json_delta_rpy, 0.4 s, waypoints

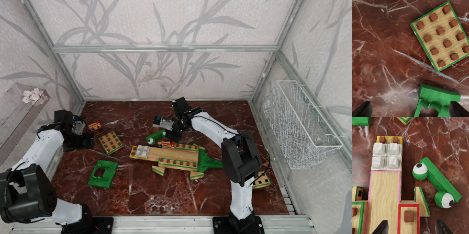R 366 -7 145, 13 59 -80, 99 -14 5, 50. L 317 373 137, 34 2 -94, 13 -99 2, 83. Camera -130 -57 876, 64 0 -77, 0 -100 -1

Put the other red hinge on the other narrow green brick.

{"right": {"position": {"x": -9.7, "y": -21.6, "z": -17.6}, "rotation": {"roll": -5.6, "pitch": 4.2, "yaw": -1.3}}, "left": {"position": {"x": 70.3, "y": 20.2, "z": -13.9}, "rotation": {"roll": 0.2, "pitch": 1.9, "yaw": 11.2}}}
